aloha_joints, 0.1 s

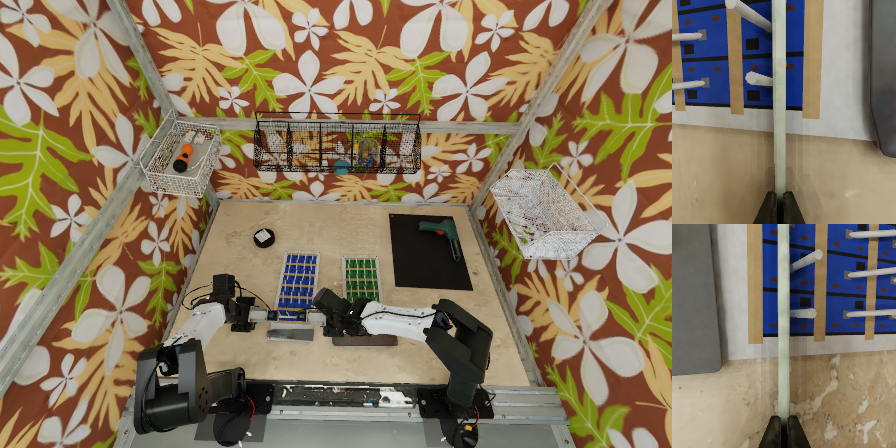R joints 61 106 64 -19 5 -32, 220 66 31, 30 37 -88, 95 -2 31, 5. L joints 11 74 30 -32 21 103, 229 287 18, 28 -31 -91, -95 3 -30, 5. Camera -87 33 909, 62 0 -78, 2 -100 1
[0.199, 1.298, 0.532, -0.562, 0.367, 1.795, 0.06, 1.061, 1.850, 1.110, -0.329, 0.089, -0.563, 0.06]

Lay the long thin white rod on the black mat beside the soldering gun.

[0.162, 1.402, 0.641, -0.512, 0.393, 1.747, 0.00, 0.981, 1.900, 1.188, -0.359, 0.053, -0.649, 0.00]
